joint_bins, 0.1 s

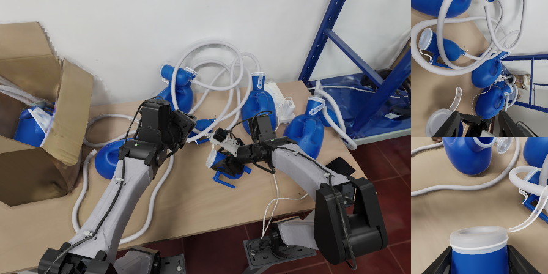R joints 4 72 41 -26 -42 -42, 276 -61 121, 34 71 -62, 87 -49 -7, 61. L joints -22 69 59 -22 15 -66, 337 20 249, 66 -54 -52, 22 -52 82, 46. Camera -117 56 793, 59 -11 -80, -19 -98 0

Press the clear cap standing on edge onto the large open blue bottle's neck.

140 141 137 124 141 135 55 136 145 152 108 120 117 124
